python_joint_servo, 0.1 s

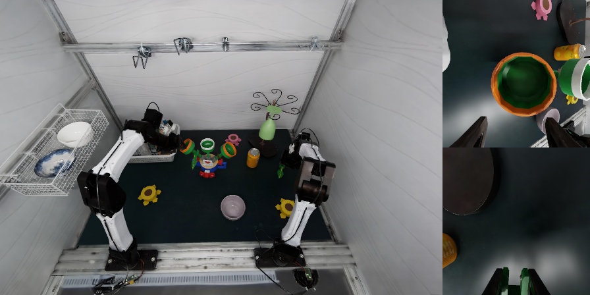R joints -20 118 89 -46 -16 7, 438 -414 63, 33 17 -93, -37 -88 -30, 25. L joints -14 109 110 -65 26 -17, 418 131 229, 27 -52 -81, -12 -85 51, 62. Camera -135 -60 882, 65 -1 -76, -2 -100 0
right.servo_j([-0.357, 2.058, 1.556, -0.805, -0.286, 0.127])
right.gripper.move(0.025)
left.servo_j([-0.249, 1.905, 1.914, -1.136, 0.458, -0.297])
left.gripper.move(0.062)

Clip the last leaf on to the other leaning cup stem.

right.servo_j([-0.317, 1.825, 1.355, -0.769, -0.502, 0.147])
right.gripper.move(0.000)
left.servo_j([-0.443, 1.694, 1.723, -0.998, 0.076, -0.532])
left.gripper.move(0.034)
